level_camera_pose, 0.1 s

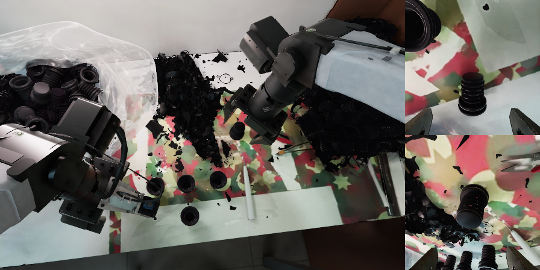R 105 467 216, -28 95 -9, 79 18 -59, 72. L -167 482 72, 0 100 0, -28 0 -96, 80. Camera 541, 4 92 40, 100 -4 0
R526617304472595491579518441072 L458620268500600500472500404080

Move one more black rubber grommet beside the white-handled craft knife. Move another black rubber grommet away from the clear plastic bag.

R526615308467593485571514430072
